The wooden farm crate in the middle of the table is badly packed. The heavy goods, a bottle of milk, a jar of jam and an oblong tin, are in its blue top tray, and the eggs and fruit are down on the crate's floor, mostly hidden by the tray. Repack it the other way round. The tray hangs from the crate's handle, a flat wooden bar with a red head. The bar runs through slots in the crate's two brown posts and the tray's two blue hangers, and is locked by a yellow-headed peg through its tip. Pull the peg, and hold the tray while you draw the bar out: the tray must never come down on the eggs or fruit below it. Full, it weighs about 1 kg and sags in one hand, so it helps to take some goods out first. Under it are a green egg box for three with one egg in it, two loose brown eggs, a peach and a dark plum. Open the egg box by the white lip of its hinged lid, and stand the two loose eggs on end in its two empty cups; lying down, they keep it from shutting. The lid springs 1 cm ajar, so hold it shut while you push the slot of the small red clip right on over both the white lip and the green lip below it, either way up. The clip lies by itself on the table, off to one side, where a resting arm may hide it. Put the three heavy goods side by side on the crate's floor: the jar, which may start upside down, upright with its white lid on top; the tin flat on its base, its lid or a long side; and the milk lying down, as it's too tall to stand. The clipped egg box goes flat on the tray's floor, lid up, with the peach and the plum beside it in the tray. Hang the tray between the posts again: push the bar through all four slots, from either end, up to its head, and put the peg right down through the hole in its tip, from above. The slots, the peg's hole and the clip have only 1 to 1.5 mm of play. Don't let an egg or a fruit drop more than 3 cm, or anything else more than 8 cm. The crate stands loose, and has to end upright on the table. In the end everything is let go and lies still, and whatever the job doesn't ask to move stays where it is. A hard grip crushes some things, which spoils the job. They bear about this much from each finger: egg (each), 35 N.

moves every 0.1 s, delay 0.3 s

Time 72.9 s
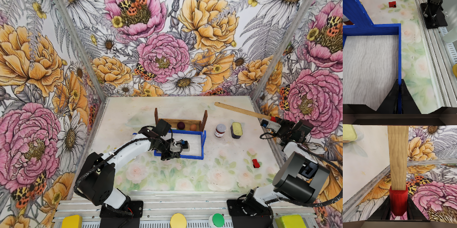C552 R645676379512538592521409535030 L512692328565575491491496400005

R497536496474515515490 L502538490505495502496
R496537494474514515490 L504543497505495501496
R495535493474514515490 L506540505507495500496
R494533493475514515490 L508537510508495499496
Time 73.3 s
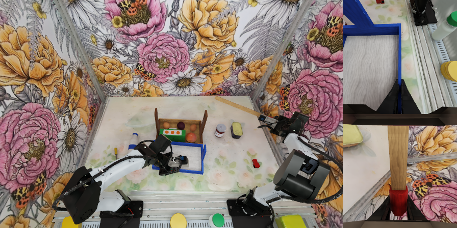C552 R644680381516557580535421550030 L510698313565576490490495401005

R493532493475514514490 L509531515508496498496
R492533492474514514490 L509527517508496498496
R491533490474514514490 L509521517507497498496
R490534489474514515490 L508517516507497499496
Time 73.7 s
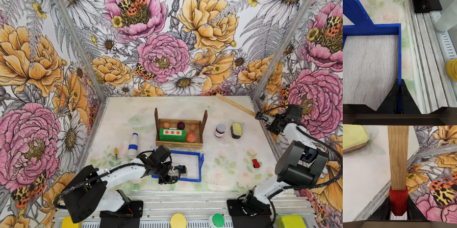C552 R644688383516576563550439561030 L509711308563577490492494401005

R488534487474514515490 L507513515507497499496
R487535487473514515490 L505511514506497500496
R485535486473513515490 L504509512506498501496
R485536484473513514490 L503508512505498501496
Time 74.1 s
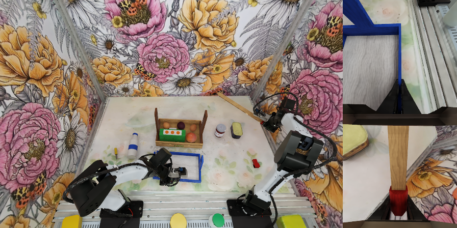C552 R644695384514588545562457565030 L510716309564576491493495400005

R485536481475511513490 L502508510505498502496
R486534480478510512490 L502508510505498502496
R487532481482507509490 L501508510504498502496
R488529483487504507490 L501506508504498502496
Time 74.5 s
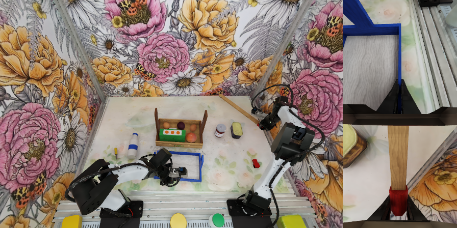C552 R643705386506597522576481563030 L511717310566575493493496400005

R489525485491502505490 L500504505502499501496
R490522487493501503490 L500502503
R490520488494500503490
R489521487493499503490
